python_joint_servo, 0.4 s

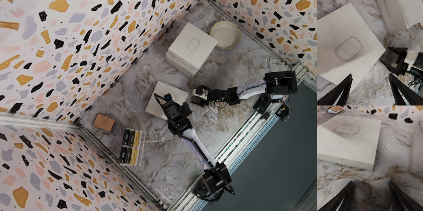R joints 41 110 38 36 12 7, 351 -43 14, 74 37 -56, 46 -89 2, 79. L joints -20 107 83 -43 23 -3, 379 90 113, 19 -50 -85, -43 -82 38, 80. Camera 367 282 1164, 10 -13 -99, -79 -62 0
right.servo_j([0.722, 1.917, 0.669, 0.620, 0.202, 0.128])
right.gripper.move(0.079)
left.servo_j([-0.350, 1.871, 1.444, -0.751, 0.405, -0.045])
left.gripper.move(0.080)

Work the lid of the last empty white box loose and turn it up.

right.servo_j([0.729, 1.903, 0.673, 0.616, 0.198, 0.139])
right.gripper.move(0.080)
left.servo_j([-0.329, 2.056, 1.694, -0.899, 0.643, 0.046])
